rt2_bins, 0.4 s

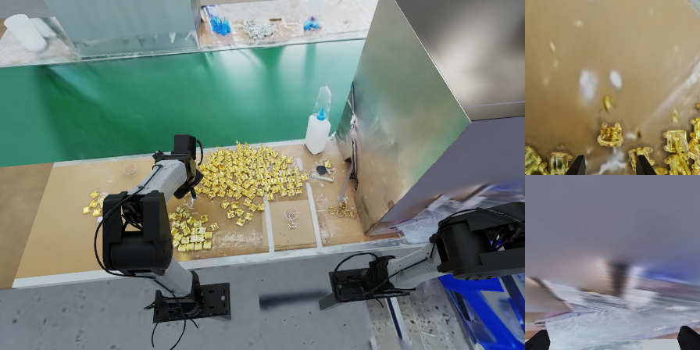R 105 -531 224, 84 -2 -55, 0 -100 3, 95. L 345 279 58, 29 29 -91, 69 -72 -1, 40. Camera -93 47 840, 50 -3 -87, -10 -100 -2

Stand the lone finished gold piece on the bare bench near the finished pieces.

0 128 128 128 128 128 128 0 131 129 116 129 123 120 151
